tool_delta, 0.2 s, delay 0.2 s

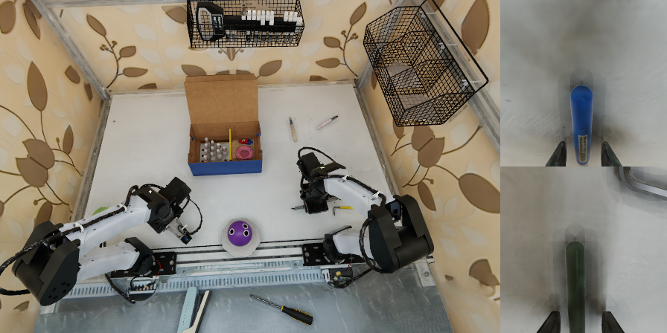R 200 873 314, 0 100 0, 17 1 -99, 32. L -293 872 269, -20 97 17, -67 -1 -74, 28. Camera 889, -1 88 48, 100 1 0

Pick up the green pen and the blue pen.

R501496502501500501499 L500499500500500500501
